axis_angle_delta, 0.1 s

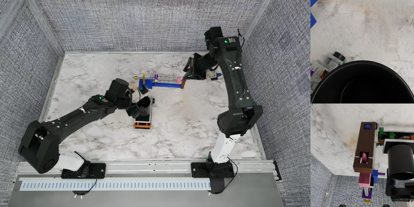R 362 -166 280, 17 53 -83, -98 13 -12, 35. L 283 32 146, 34 -65 -68, -89 -45 -1, 77. Camera -144 -15 923, 48 -2 -87, -1 -100 2

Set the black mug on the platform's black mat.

right position: 0.0 0.0 0.0; rotation: 0.77 -0.63 -0.05 0.1; gripper: 3.4
left position: -0.3 0.1 -1.5; rotation: 0.74 0.62 -0.27 1.8; gripper: 3.6
